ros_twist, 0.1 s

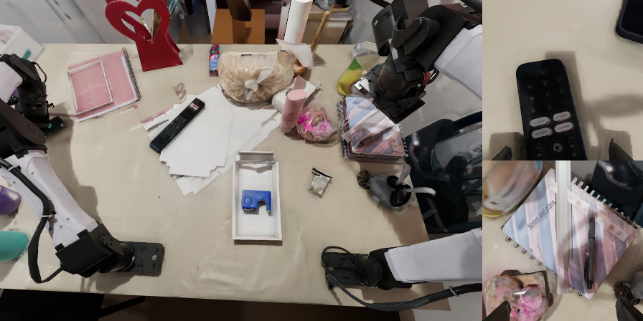R 378 -325 181, 27 -39 -88, -82 -58 1, 80. L 359 704 25, -33 58 -75, 87 49 0, 72. Camera 57 -10 580, 37 4 -93, 5 -100 -2

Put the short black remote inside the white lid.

right_twist: {linear: {x: 0.000, y: 0.000, z: 0.000}, angular: {x: 0.00, y: 0.00, z: 0.00}}
right_gripper: {position: 0.080}
left_twist: {linear: {x: 0.003, y: 0.002, z: 0.005}, angular: {x: 0.00, y: 0.00, z: 0.00}}
left_gripper: {position: 0.073}
